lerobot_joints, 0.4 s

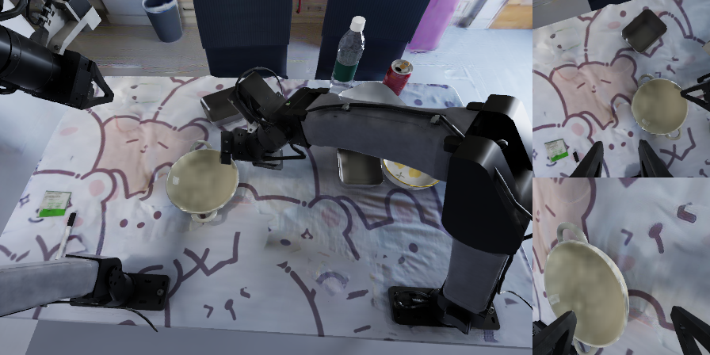R joints 53 117 92 -35 -9 47, 285 90 93, 17 48 -86, 17 -87 -46, 92. L joints -4 75 97 -84 5 11, 270 299 310, 46 -12 -88, -27 -96 -2, 34. Camera -32 5 617, 46 5 -89, 5 -100 -3
{"right_j1.pos": 52.8, "right_j2.pos": 116.9, "right_j3.pos": 91.8, "right_j4.pos": -34.7, "right_j5.pos": -8.6, "right_j6.pos": 46.9, "right_grip.pos": 100, "left_j1.pos": -3.8, "left_j2.pos": 75.1, "left_j3.pos": 97.4, "left_j4.pos": -84.1, "left_j5.pos": 5.4, "left_j6.pos": 11.0, "left_grip.pos": 37}

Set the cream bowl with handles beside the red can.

{"right_j1.pos": 53.5, "right_j2.pos": 116.8, "right_j3.pos": 92.7, "right_j4.pos": -36.7, "right_j5.pos": -8.5, "right_j6.pos": 46.9, "right_grip.pos": 100, "left_j1.pos": -3.8, "left_j2.pos": 75.1, "left_j3.pos": 97.4, "left_j4.pos": -84.1, "left_j5.pos": 5.4, "left_j6.pos": 11.0, "left_grip.pos": 37}
